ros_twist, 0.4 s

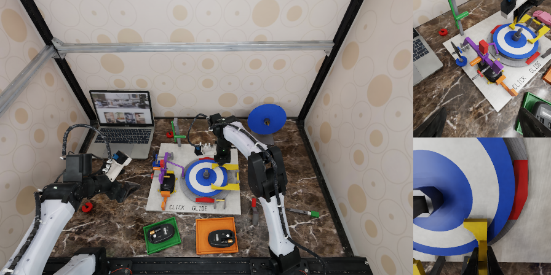R 407 -119 69, 0 4 -100, 100 -6 0, 10. L 257 221 188, 54 -51 -67, -68 -73 0, 90. Camera -135 -54 879, 65 0 -76, -1 -100 0

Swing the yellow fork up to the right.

right_twist: {linear: {x: -0.004, y: -0.034, z: 0.085}, angular: {x: 0.44, y: -0.07, z: 0.01}}
right_gripper: {position: 0.007}
left_twist: {linear: {x: -0.001, y: -0.001, z: 0.004}, angular: {x: 0.00, y: -0.02, z: -0.01}}
left_gripper: {position: 0.090}
